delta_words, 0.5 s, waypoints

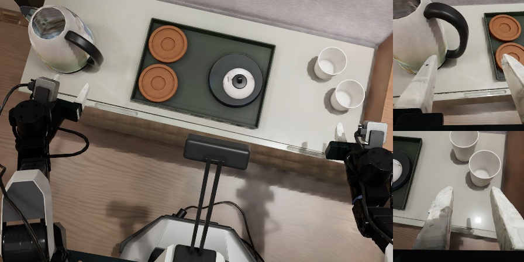R 348 1090 180, 5 56 83, 100 4 -9, 41. L -287 1086 281, 28 48 83, 95 -4 -30, 69. Camera 1596, 0 99 16, 100 0 0

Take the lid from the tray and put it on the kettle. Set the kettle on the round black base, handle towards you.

R left 94 down 53 away 88 tipnear 4 ccw 9 tipright 1 close 1 L left 36 down 21 away 40 tipaway 2 cw 3 tipleft 1 close 13
